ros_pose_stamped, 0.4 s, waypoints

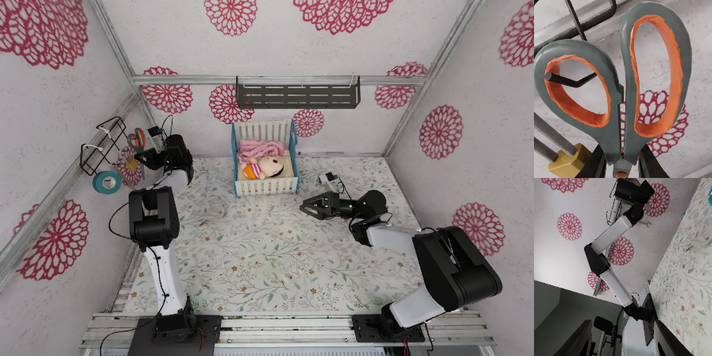R 297 -62 241, 6 100 8, 31 5 -95, 57. L 519 534 248, 17 98 -1, 89 -16 -43, 30. Camera -57 52 804, 64 1 -77, 0 -100 -1
right_pose: {position: {x: 0.2974, y: -0.0623, z: 0.2409}, orientation: {x: -0.674, y: -0.085, z: -0.136, w: 0.721}}
right_gripper: {position: 0.0574}
left_pose: {position: {x: 0.5191, y: 0.5337, z: 0.2480}, orientation: {x: -0.630, y: -0.325, z: -0.428, w: 0.561}}
left_gripper: {position: 0.0297}

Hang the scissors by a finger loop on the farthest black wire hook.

right_pose: {position: {x: 0.2971, y: -0.0632, z: 0.2419}, orientation: {x: -0.673, y: -0.091, z: -0.134, w: 0.721}}
right_gripper: {position: 0.0577}
left_pose: {position: {x: 0.5251, y: 0.5417, z: 0.2420}, orientation: {x: -0.637, y: -0.313, z: -0.434, w: 0.555}}
left_gripper: {position: 0.0000}
